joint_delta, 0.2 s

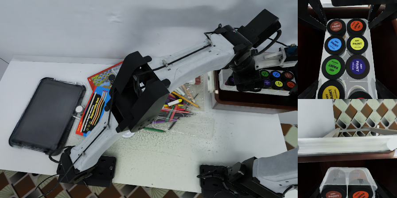R joints -27 108 92 -76 5 66, 306 -409 130, -6 -6 -100, -100 4 5, 77. L joints -53 144 131 -38 28 29, 313 -307 121, -4 -73 -68, -100 5 0, 77. Camera 50 2 557, 36 8 -93, 8 -100 -5

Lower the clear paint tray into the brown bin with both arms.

R484506419618469474487 L496533498540493491487
